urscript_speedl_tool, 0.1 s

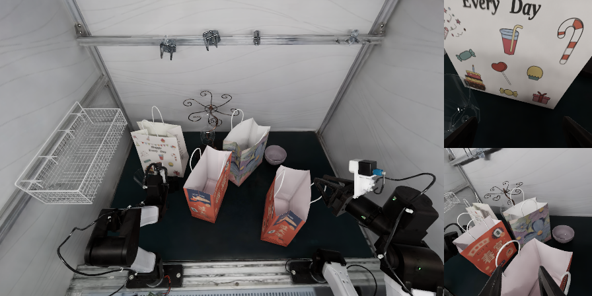R 287 482 293, -49 23 84, 86 29 42, 39. L -264 798 501, -12 44 89, 99 -1 13, 94. Camera 890, 0 76 65, 100 -1 0

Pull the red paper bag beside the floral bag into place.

speedl(in_tool([-0.087, -0.049, -0.020, 0.24, -0.14, -0.22]), a=5) # right
rq_move(153) # right
speedl(in_tool([0.000, 0.000, 0.000, 0.00, 0.00, 0.00]), a=5) # left
rq_move(0) # left
